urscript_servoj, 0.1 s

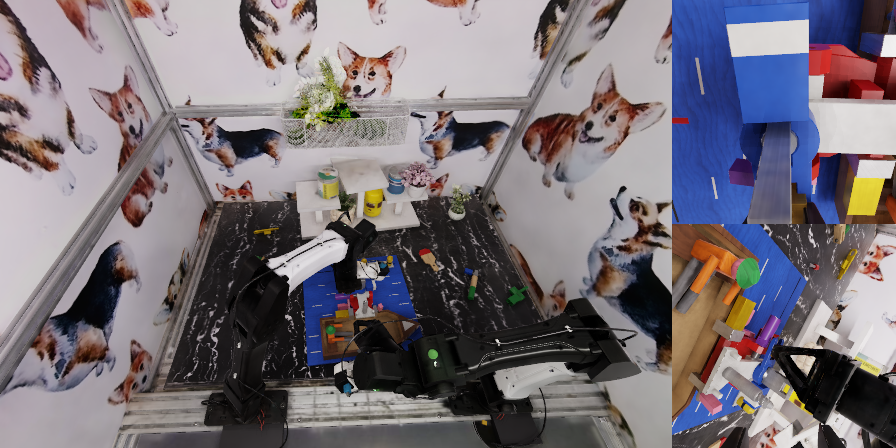R joints 91 79 58 -39 48 -55, 115 14 196, 73 37 -58, 37 50 79, 33. L joints -43 112 94 -69 2 40, 275 38 109, 1 -4 -100, -99 -11 -1, 20. Camera -145 74 863, 66 -1 -75, -3 -100 -2
servoj([1.5823, 1.3753, 1.0154, -0.6797, 0.8347, -0.9654]) # right
rq_move(161) # right
servoj([-0.7584, 1.9607, 1.6438, -1.1994, 0.0283, 0.7066]) # left
rq_move(199) # left

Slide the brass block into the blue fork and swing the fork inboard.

rq_move(158) # right
servoj([-0.7623, 1.9637, 1.6489, -1.1829, 0.0365, 0.7033]) # left
rq_move(255) # left
